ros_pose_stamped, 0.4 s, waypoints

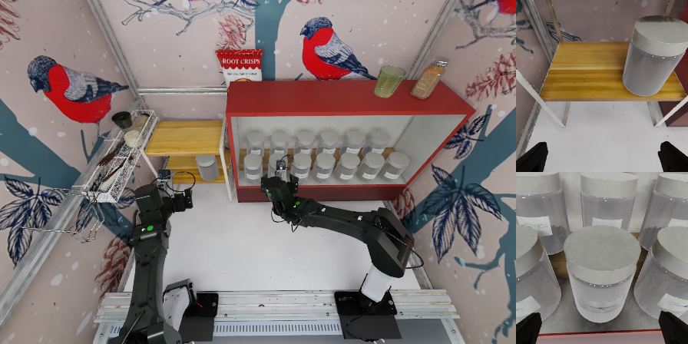R 405 -19 230, 96 -3 -29, -3 -100 3, 91. L 320 354 257, 90 0 -44, 0 -100 1, 91. Camera -123 66 883, 65 0 -76, -1 -100 0
right_pose: {position: {x: 0.4047, y: -0.0190, z: 0.2298}, orientation: {x: 0.803, y: -0.002, z: 0.596, w: 0.020}}
right_gripper: {position: 0.0907}
left_pose: {position: {x: 0.3198, y: 0.3545, z: 0.2574}, orientation: {x: 0.850, y: 0.003, z: 0.527, w: 0.001}}
left_gripper: {position: 0.0912}

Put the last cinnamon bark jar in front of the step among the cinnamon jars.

right_pose: {position: {x: 0.3606, y: -0.0234, z: 0.2299}, orientation: {x: 0.817, y: -0.007, z: 0.575, w: 0.029}}
right_gripper: {position: 0.0918}
left_pose: {position: {x: 0.3198, y: 0.3545, z: 0.2574}, orientation: {x: 0.849, y: 0.003, z: 0.528, w: 0.001}}
left_gripper: {position: 0.0918}
